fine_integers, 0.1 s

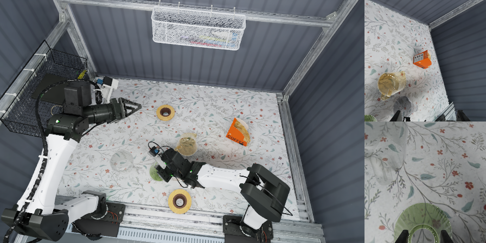R 197 84 88, 36 63 -69, 87 -49 0, 31. L 288 167 363, 54 -75 -39, -23 -57 79, 51. Camera -124 -23 956, 54 3 -84, 10 -100 3
19699,8441,8794,-22157,-12952,-9565,3077,28816,16684,36251,20479,759,7499,5089

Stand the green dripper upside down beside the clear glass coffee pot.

19317,7804,7769,-22463,-13092,-9091,0,28793,16661,36265,20488,734,7480,5218
